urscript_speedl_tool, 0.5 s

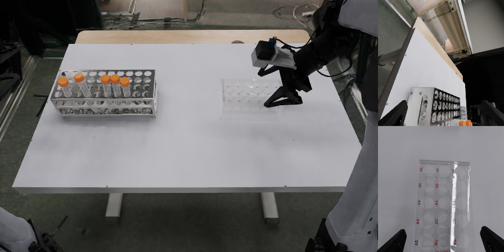R 188 484 458, -59 80 5, -2 -7 100, 93. L -396 429 481, 47 33 82, 46 -88 9, 94. Camera 570, 0 82 58, 100 0 0

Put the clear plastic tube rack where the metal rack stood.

speedl(in_tool([0.030, 0.011, -0.042, -0.12, -0.02, -0.10]), a=5) # right
rq_move(1) # right
speedl(in_tool([0.000, 0.000, 0.000, 0.00, 0.00, 0.00]), a=5) # left
rq_move(1) # left
